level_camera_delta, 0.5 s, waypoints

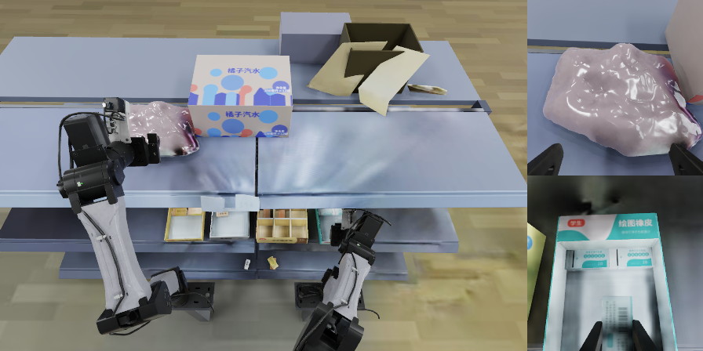R 267 914 378, 0 75 66, 100 1 -1, 24. L -298 552 448, -1 56 83, 100 -2 2, 92. Camera 971, 1 84 54, 100 -1 0

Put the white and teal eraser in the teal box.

R497491509509495499476 L500500500
